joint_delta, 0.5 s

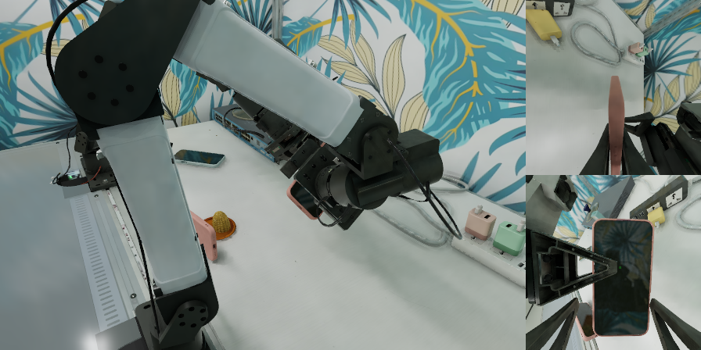R joints -15 81 50 -48 -60 -30, 284 -230 142, 31 81 -50, 49 -58 -65, 93. L joints -60 123 106 -26 -9 -68, 322 -196 158, 49 -55 -67, 2 -76 64, 12. Camera -59 -598 432, 48 74 -48, 84 -54 0

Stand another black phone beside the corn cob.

R462509534413488434499 L501484498492503512488
